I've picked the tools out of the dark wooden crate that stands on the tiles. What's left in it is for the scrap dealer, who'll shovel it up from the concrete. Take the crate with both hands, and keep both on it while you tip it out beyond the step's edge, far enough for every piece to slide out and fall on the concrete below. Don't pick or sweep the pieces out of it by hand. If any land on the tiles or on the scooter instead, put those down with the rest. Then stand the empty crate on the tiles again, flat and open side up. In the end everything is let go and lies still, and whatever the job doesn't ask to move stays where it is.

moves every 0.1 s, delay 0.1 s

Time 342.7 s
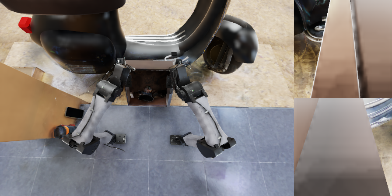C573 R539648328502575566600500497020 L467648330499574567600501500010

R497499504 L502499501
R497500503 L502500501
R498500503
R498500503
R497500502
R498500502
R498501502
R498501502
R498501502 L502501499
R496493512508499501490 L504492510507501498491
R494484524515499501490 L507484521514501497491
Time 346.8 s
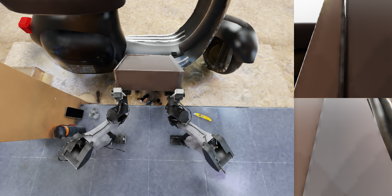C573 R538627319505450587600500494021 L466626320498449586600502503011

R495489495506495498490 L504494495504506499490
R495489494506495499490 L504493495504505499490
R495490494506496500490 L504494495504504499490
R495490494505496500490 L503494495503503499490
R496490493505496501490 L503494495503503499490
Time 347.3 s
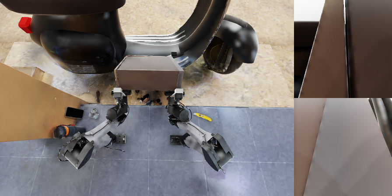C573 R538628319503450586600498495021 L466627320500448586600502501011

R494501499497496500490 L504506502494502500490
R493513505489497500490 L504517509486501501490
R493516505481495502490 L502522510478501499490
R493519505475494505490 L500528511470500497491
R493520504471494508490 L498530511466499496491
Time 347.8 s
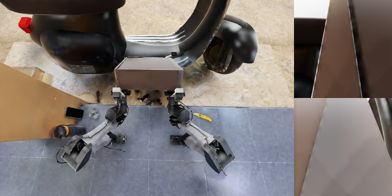C573 R538628319501454589600498497021 L466628320501453588600500499010

R493519505469494512490 L495528511464497494491
R493517506468495514490 L493524511464495494491
R494515503468495516490 L490521507465494493491
R495514500469497516490 L488519504467493493491
R496512497470498516490 L487518500468492493491
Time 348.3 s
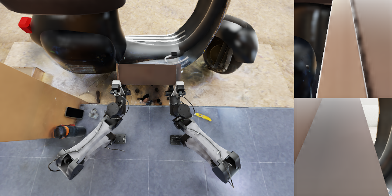C573 R538634321500486599600499500020 L466635323501487599600498499010

R497511495470500516490 L487516498469491494491
R499510493471501515490 L486514496469491495491
R500512491471503514490 L485515494470490496491
R499516490471504514490 L484519492470490497491
R498522486470504513490 L484524488470489498491
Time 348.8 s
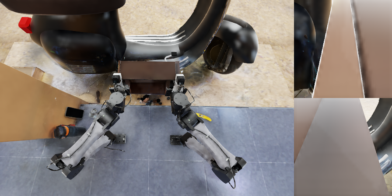C573 R538638322501520598600500499020 L466638323500520598600499500010

R499526482470504512490 L483526484469489499491
R500527477470505511490 L483526479470489500491
R500526474471506510490 L482526476471489501491
R499527472471506509490 L481527474471489502491
R500528470470506508490 L481527472471489503491
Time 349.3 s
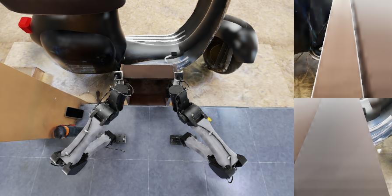C573 R538646318501552585600500499020 L466647320500552586600500500010

R501530467470507507490 L481528470470489504491
R501531464469507506490 L480529468470489505491
R502532460469508505490 L479530463470489506491
R502533456468508504490 L478531459470489506491
R503534451467508503490 L478532455469490507491
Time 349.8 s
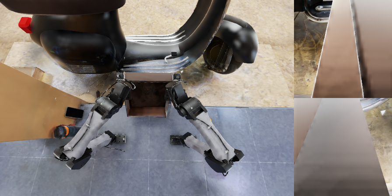C573 R538656312501576565600500498020 L466657313499576565600501500010

R504536448466509502490 L478533453469490508491
R504537446466509502490 L478534452468491508491
R504538444465508501490 L478535450467491509491
R504541444464509501490 L478538451466491510491
R505545443462509500490 L478542450465491510491
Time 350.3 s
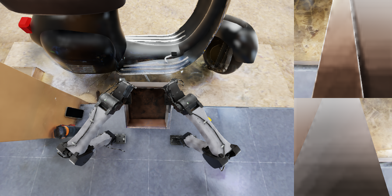C573 R538667303500591542600500498020 L466667304499591542600501500010

R505549442461509499490 L477546449464491511491
R505551440460509498490 L476548447463491511491
R505548441460509498490 L476545447463492512491
R506544442461509497490 L475542449464492512491
R506542446462509497490 L476540453465492512491
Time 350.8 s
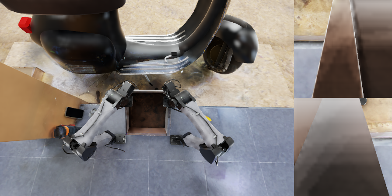C573 R538682297500598518600500498020 L466682298499598519600502500010

R506542448463509496490 L476539455466493512491
R507543451463509496490 L476541458465494513491
R508543451463509495490 L476541459465494513491
R508531450466509495490 L477529457469494513491
R508526449465509494490 L476524456467494514491
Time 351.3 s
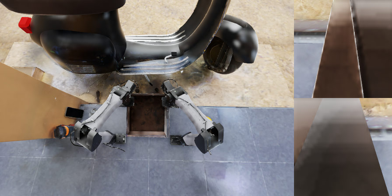C573 R538697297499600500600501498020 L466697298498600500600502499010

R508521448463509494490 L475519456466493514491
R508521448462509493490 L474520455464493515491
R508517448462509493490 L475516455465494515491
R508510447463509493490 L475509455467494515491
R508507446464509493490 L475505454467494515491
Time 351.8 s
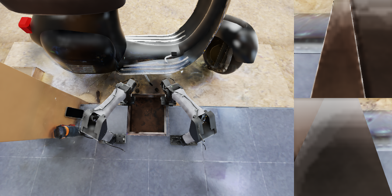C573 R538707299499599487600500498020 L466707300498599487600502499010

R508506445465509492490 L475504453467494515491
R508501444467509492490 L475500452469494515491
R508500444468510492490 L475498451470494516491
R508500444468510492490 L474499451470494516491
R508502445467510491490 L474501452470494516491
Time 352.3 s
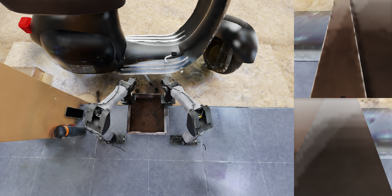C573 R538710300499598481600500498020 L466710301498598481600502499010

R508502445467510491490 L474500452470494516491
R508499444468510491490 L474498451471494516491
R508497443470510491490 L474495450472494516491
R508497443470510491490 L474495450472494516491
R508497443470510491490 L474495450472494516491
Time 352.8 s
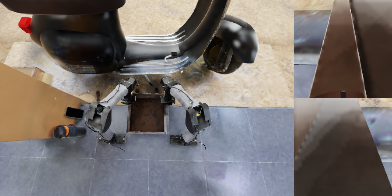C573 R538712301499598478600500498020 L466712302498598478600502498010

R508497443470510491490 L474495450473494516491
R508497443470510491490 L474495450473494516491
R508497443470510491490 L474495450473494516491
R508497443470510491490 L474495450473494516491
R513493443471508489540 L471491448473495518540
R518490442472507486540 L468486446473497519540
R525487443472505483540 L463481445473499521540
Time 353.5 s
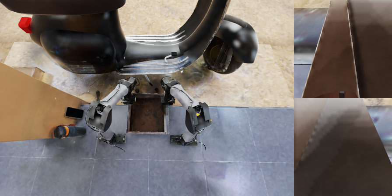C573 R537712301496597476600503497043 L467712302499597476600500499034

R536482444474502477512 L457475445474502524522
R536483445475502477506 L457475446474502524516
R536483443474502477500 L457475446475501524505
R536474443480503477500 L457466448482501524500
R537474443480503477500 L457467448482501524500
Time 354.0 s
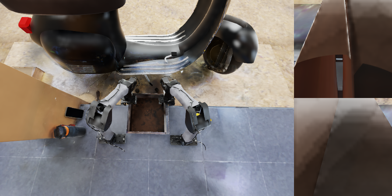C573 R536711301495597476600505497069 L467712301500597474600500499069

R536475443480503477500 L457468448481501523500
R536478441478503477500 L456473447479501524500
R537473441482503477500 L455468447483501525500
R538474441482504477500 L455469447483500525500
R537475440481504477500 L456470447483500525500
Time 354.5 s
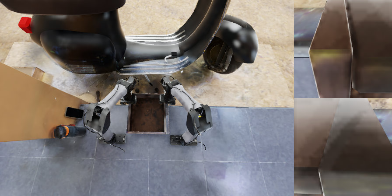C573 R536708302494598482600505497069 L467708302501598480600499499069

R537483438478504476500 L456477445480500525500
R537490437475504476500 L456482444478500526500
R536491437475504476500 L456483445477499526500
R536491437475504476500 L456483445477499525500
R536478440483504477500 L457471447486500524500
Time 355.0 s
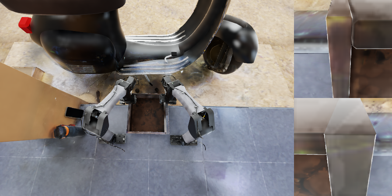C573 R537705302496599485600504497069 L466705301499598482600501499069

R535463447492504479500 L459459451495501522500
R533450456501503483500 L461449456502502520500
R531447461506502484500 L462447460505502519500
R532452463506502484500 L461453463505501519500
R532457466506502483500 L461458467506500520500
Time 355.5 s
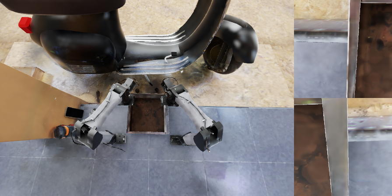C573 R539692298502600503600498496069 L464691299495600503600505500069

R531472467499503484500 L463471468499499519500
R530485469493504485500 L464483469494499519500
R529494470489504485500 L466493470489498518500
R527496470487504486500 L467496470487499517500
R526497470487504487500 L468496470487499517500
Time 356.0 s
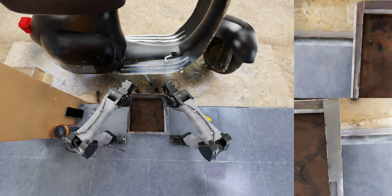C573 R540684297505598517600496496069 L462683298492598516600508501069

R525497469487504487500 L469496470487499516500
R523498470487503488500 L471496471487499515500
R521499471487502490500 L475497471487499513500
R518501472487501491500 L478499472487500511500
R516502475488500493500 L482501474487500509500
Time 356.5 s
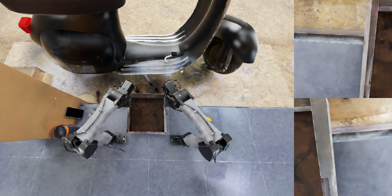C573 R543682296511598515599490492069 L459681297485598515599515502069

R513502478489500494500 L485501477488500507500
R510502482491499495500 L489501480490500506500
R508501486493499496500 L491502484492500504500
R506501490494499497500 L493502488494500503500
R504501493496500498500 L496501492496500502500
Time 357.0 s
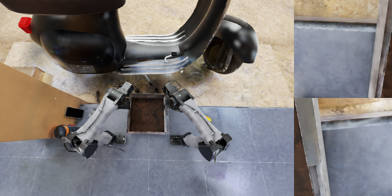C573 R546683291515599508599485493069 L455681292479597508598521501069

R502501497 L498501495497500501500
L499502497
hold
hold
hold
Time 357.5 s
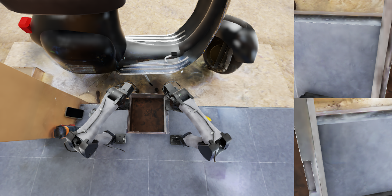C573 R547683290517598505598483493069 L455681291478597505597523500069

hold
hold
hold
hold
hold
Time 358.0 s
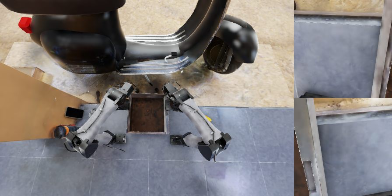C573 R547683290517598505598483493069 L455681291478597505597523500069

hold
hold
hold
hold
hold
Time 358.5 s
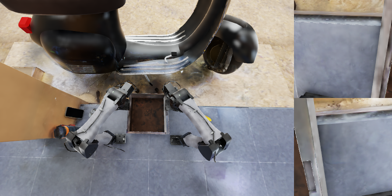C573 R547683290517598505598483493069 L455681291478597505597523500069

done
